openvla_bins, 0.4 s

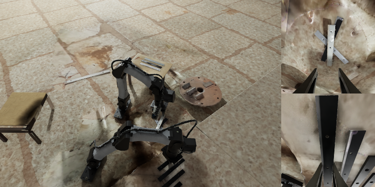R 161 371 1026, -2 70 71, 61 57 -54, 21. L 130 138 1246, 12 77 63, -92 -16 36, 45. Camera 1112, 0 -69 -72

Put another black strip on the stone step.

128 128 128 128 128 128 0 128 136 132 128 128 128 122
